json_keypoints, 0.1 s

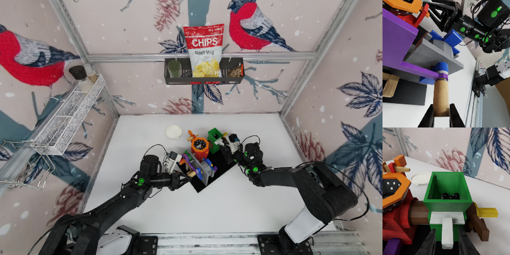R 409 -101 114, 78 56 -27, 58 -81 0, 29. L 232 81 126, 21 -91 -37, -59 -42 69, 17. Camera -51 62 798, 65 0 -76, -1 -100 -1
{"right": {"points": [315.5, -167.8, 146.2, 395.1, -80.5, 113.8, 423.8, -120.7, 113.8]}, "left": {"points": [207.8, 189.3, 170.7, 221.5, 72.8, 139.4, 243.5, 88.3, 113.5]}}

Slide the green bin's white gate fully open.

{"right": {"points": [317.6, -165.3, 148.3, 397.3, -77.7, 116.4, 426.5, -119.0, 115.9]}, "left": {"points": [207.7, 189.3, 170.7, 226.6, 76.4, 133.4, 238.4, 84.7, 119.6]}}
